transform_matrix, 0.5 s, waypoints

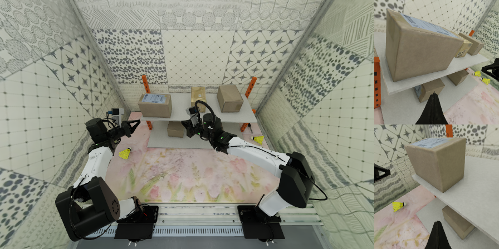R 383 78 287, 60 76 -24, 74 -64 -17, 0. L 384 318 293, 72 -68 -12, -59 -70 39, 0. Camera -36 57 783, 63 0 -77, 0 -100 0
right matrix: 0.284 0.745 0.604 0.383 0.073 -0.645 0.761 0.078 0.956 -0.172 -0.237 0.287; gripper: 0.000
left matrix: 0.351 -0.594 0.724 0.384 0.210 -0.704 -0.679 0.318 0.913 0.390 -0.122 0.293; gripper: 0.000

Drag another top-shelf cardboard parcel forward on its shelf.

right matrix: 0.197 0.724 0.661 0.371 0.047 -0.680 0.731 -0.093 0.979 -0.113 -0.168 0.297
left matrix: 0.236 -0.546 0.804 0.369 0.139 -0.799 -0.584 0.122 0.962 0.250 -0.113 0.297
